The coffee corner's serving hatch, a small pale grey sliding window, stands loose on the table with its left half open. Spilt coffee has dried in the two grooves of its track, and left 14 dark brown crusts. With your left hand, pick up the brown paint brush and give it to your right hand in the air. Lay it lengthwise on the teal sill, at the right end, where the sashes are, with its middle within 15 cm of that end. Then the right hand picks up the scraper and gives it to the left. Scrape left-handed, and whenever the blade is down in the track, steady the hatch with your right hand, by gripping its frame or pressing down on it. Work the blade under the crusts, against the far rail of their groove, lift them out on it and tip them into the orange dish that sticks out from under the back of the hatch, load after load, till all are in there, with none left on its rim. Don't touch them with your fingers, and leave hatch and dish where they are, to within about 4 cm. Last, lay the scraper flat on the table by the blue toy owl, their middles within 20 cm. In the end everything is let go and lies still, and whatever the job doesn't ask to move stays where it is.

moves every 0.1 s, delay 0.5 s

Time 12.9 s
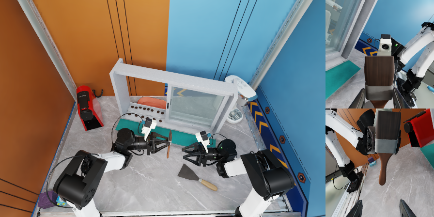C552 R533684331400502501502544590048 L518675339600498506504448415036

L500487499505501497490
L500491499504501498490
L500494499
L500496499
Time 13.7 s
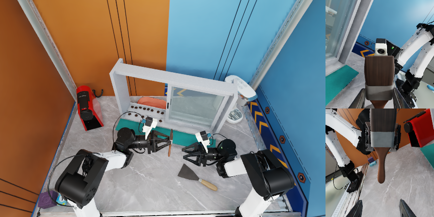C552 R533684331400502501502544590048 L518672339600495504501452412036

R487500501499500499500
R478500501498499499500
R476500504
R477500506
R485502507499503499500
R488503507499504499500
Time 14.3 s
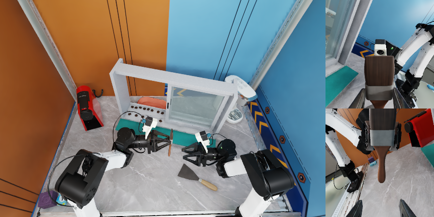C552 R532684331400503500501544590048 L518672339600495503501453412036

R490502507500504499500
R489501506501503499500
R490501505501503499500
R491501505501503499500
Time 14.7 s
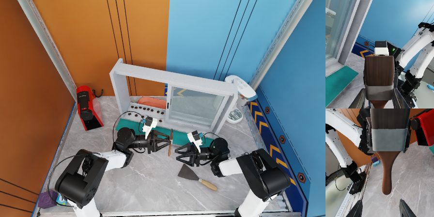C552 R523684330400503496498546589048 L518672339600495503501453412036

R494502505501503500500
R494501505501503500500
R494501505501503500500
R495498504502502500500
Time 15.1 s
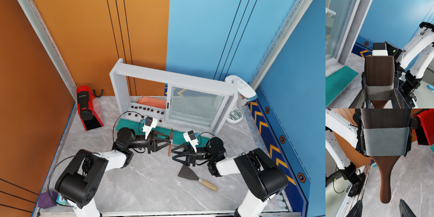C552 R519684330400504496499547588048 L518671339600495503500453412036

R497498504502502500500
R500499504502503500500
R500500503
R500499503502502500460
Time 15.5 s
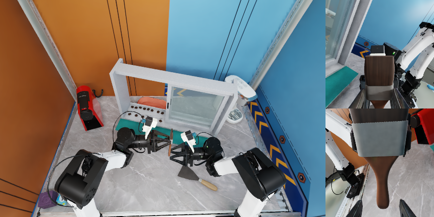C552 R517685330400505497500548588048 L518671339600494503500453412036

R500499502502502500460
R501499502501501500473
R501499501501501500486
R500499501501501500486
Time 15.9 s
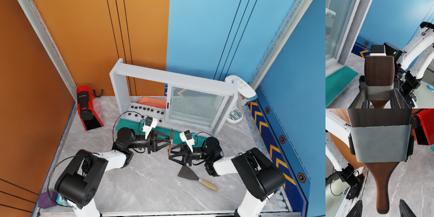C552 R516685331400505498500547588048 L518671339600495503500453412036

R500499501501501500486
hold
hold
hold
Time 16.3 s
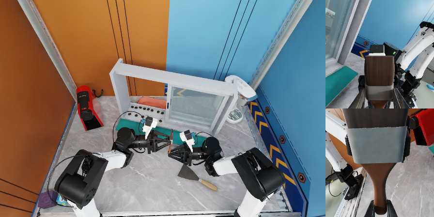C552 R516685331400505499501547588015 L518671339600495503500453412036

hold
L499500500499500500523
L500500500499500500523
L500500500499500500521
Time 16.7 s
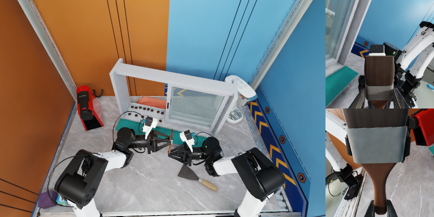C552 R516685331400505499501546589015 L518671338600495503500453411036

R501498498
R500498496
R500498496
R500498496
R501499497 L498500500
R501499498 L497501500
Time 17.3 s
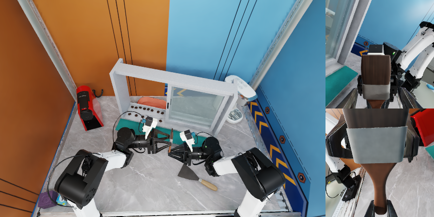C552 R516685332400505501503546589015 L518671338600495503500453412057

R501500498 L484502500
R502500498 L472503499501499500500
R509500499500500500490 L467506496502494502500
R515500500501502499490 L468508493503490503500
R521502505502508496490 L482509488506485505500
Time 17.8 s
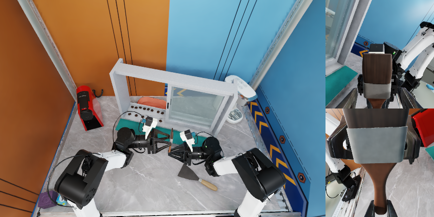C552 R516685332400505501503546589015 L518671338600495503500453412057

R525505510503513493490 L493513490507480506500
R526510513504517489490 L499518494506475508496
R527516517503520485490 L502523496505472509500
R527521519502522482490 L500524499505470510500
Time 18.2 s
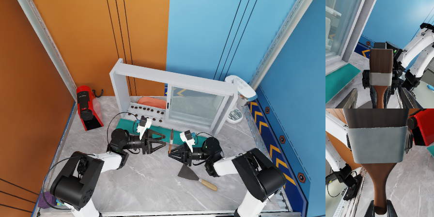C552 R518685331400505500503546588015 L510672337600496508505453412057

R528524520501522479490 L498524502505469510500
R529528519500520476490 L496524504505468510500
R530529519500519474490 L495523504506467510500
R530528518499517472490 L493523504506466511500
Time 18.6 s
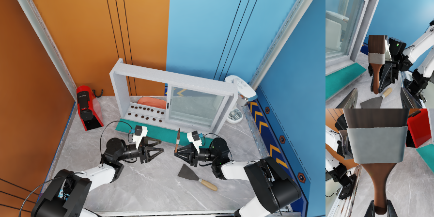C552 R524683332401509511514541590015 L509672331597498522520459411055

R529523519500515471490 L491521504506465511500
R529520518501513470490 L488519505507465510500
R530520517500511469490 L486519505507464510500
R531521514499509468490 L484518505507464510500
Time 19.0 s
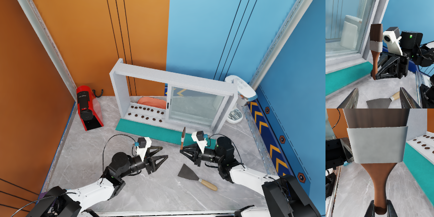C552 R531685336408524531537531587015 L512676327589503545543466416054

R531519513499507468490 L484517504507464510500
R531518511499505468490 L484514503508464509500
R530516511498504468490 L485510502509464508500
R530516510497502468490 L487505502510465507500
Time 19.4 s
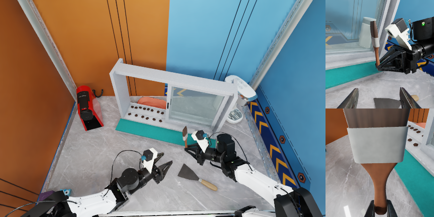C552 R538690341423547544556515581015 L515681322573507568568476430054

R529518510496501468490 L486503500510465506500
R528519507494499468490 L486503499509467505500
R527519506493498468490 L486505496507469505500
R527516506493496468490 L486504498505475504500
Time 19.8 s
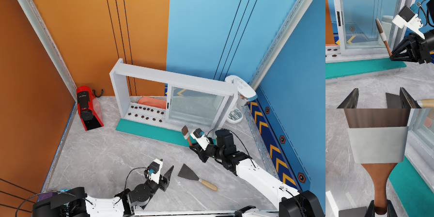C552 R545693345442565550562496578015 L515688319551510586586489450054

R527515505493495468490 L486503499503482504500
R528515504492494468490 L487503501502488503500
R528515504491494469490 L491505501501493503500
R527513504490493470490 L496507501501496504500
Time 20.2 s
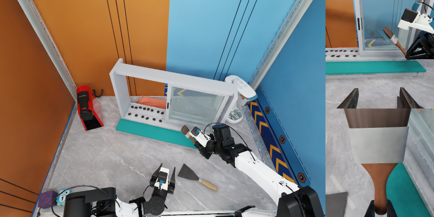C552 R551696349462579549559479578015 L515689318525504597597498475054

R525512503490493472490 L499508500500498504500
R521510501492494477490 L500508500500499504500
R519509499492495480490 L500507500500499504500
R517508499492495482490 L500505500500500503500
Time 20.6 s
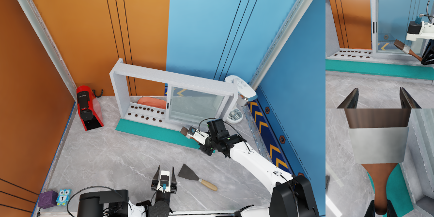C552 R556699352483588545547467582015 L512688317511501599599497489054

R515507501492495483490 L500502500
R514507501493495485490
R513507499493495486490
R512507499493496486490
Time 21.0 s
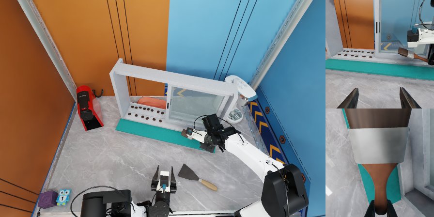C552 R561701354498591540536463586015 L512689317509501600600499491054

R509505500494497489490
R507505499495498492490
R506504498495499494490
R505504498496499495490
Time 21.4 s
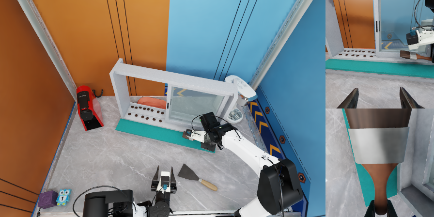C552 R564702355509593537526462589015 L512690317509501600600501491054

R505504499496500495490
R504505499496500496490
R503504499497500497490
R502502498498500498490
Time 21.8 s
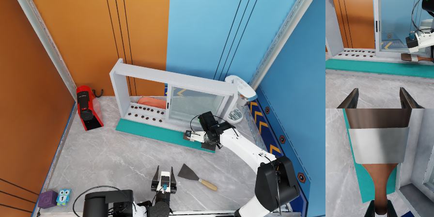C552 R565703355514593535522462590015 L512690317509501600600501491054

R502500499
hold
hold
hold
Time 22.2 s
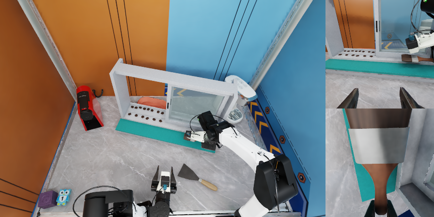C552 R566704355516593533520464591015 L512690317509501600600501491054

hold
R501505502
R502509504499501499490
R503515506
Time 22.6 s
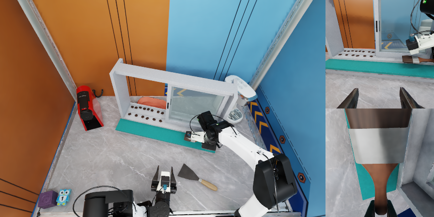C552 R566703355517593532520464591015 L512690317509501600600501491054

R504517507
R504514508501501499490
R504512507
R506512505
R506513503
R506513501
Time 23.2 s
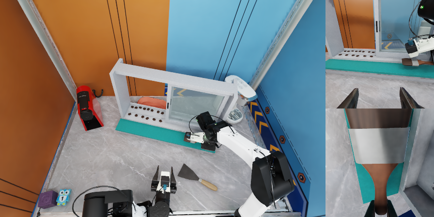C552 R566707355519594530519466592015 L512690317509501600600501491054

R505515499
R505513498
R505510498
R505508499
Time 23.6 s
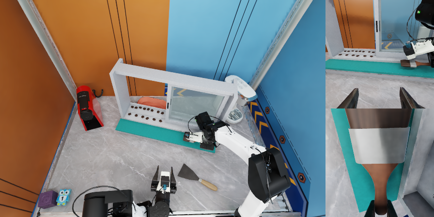C552 R566709358519593532519465592015 L511690317509501600600501491054

R505507498
R505507498
R504505497
R502503499
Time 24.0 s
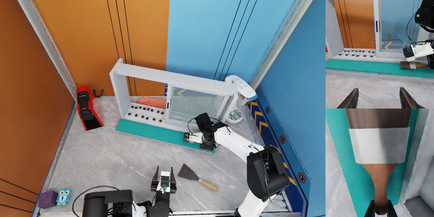C552 R566712358519593532519465592015 L511690317509501600600501491054

hold
hold
hold
hold
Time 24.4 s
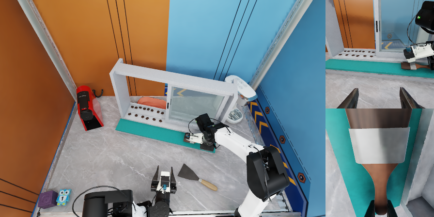C552 R567713358519593531519465592015 L511690317509501600600501491054

R500500499500501499517
R500500499500501499517
R500500499500501499515
hold
